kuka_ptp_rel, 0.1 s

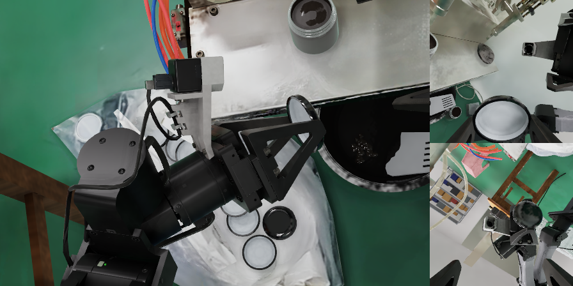R joints -5 64 56 -59 -64 73, 228 -95 553, 24 89 -40, -80 -5 -60, 92. L joints -25 62 18 25 47 -39, 216 1 473, 29 -93 -23, -53 -35 77, 59. Camera 18 -5 1013, 36 15 -92, -24 -94 -25

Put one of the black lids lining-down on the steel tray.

L: PTP_REL {A1 -0.84, A2 1.08, A3 0.47, A4 3.18, A5 -0.24, A6 -2.62}
L: GRIP(51.9)
